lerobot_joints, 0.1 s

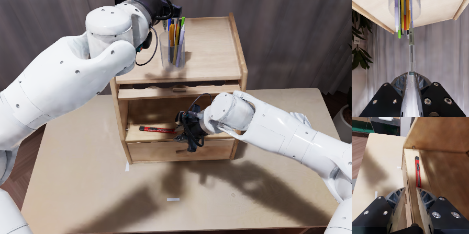R joints -5 -51 -4 -90 48 32 36, 500 9 204, 21 59 -78, 98 -11 18, 25. L joints -23 -54 -4 -89 64 -26 -41, 636 40 620, 94 -30 -18, 31 95 0, 10. Camera 9 -3 983, 58 2 -81, 0 -100 -3
{"right_j1.pos": -5.3, "right_j2.pos": -50.7, "right_j3.pos": -3.7, "right_j4.pos": -90.1, "right_j5.pos": 48.2, "right_j6.pos": 32.0, "right_j7.pos": 35.8, "right_grip.pos": 29, "left_j1.pos": -23.4, "left_j2.pos": -54.1, "left_j3.pos": -3.8, "left_j4.pos": -88.6, "left_j5.pos": 63.8, "left_j6.pos": -25.6, "left_j7.pos": -40.8, "left_grip.pos": 12}

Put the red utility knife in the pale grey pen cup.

{"right_j1.pos": -5.4, "right_j2.pos": -51.9, "right_j3.pos": -3.8, "right_j4.pos": -87.9, "right_j5.pos": 48.1, "right_j6.pos": 31.2, "right_j7.pos": 36.4, "right_grip.pos": 31, "left_j1.pos": -23.4, "left_j2.pos": -54.1, "left_j3.pos": -3.8, "left_j4.pos": -88.5, "left_j5.pos": 63.9, "left_j6.pos": -25.6, "left_j7.pos": -40.8, "left_grip.pos": 0}
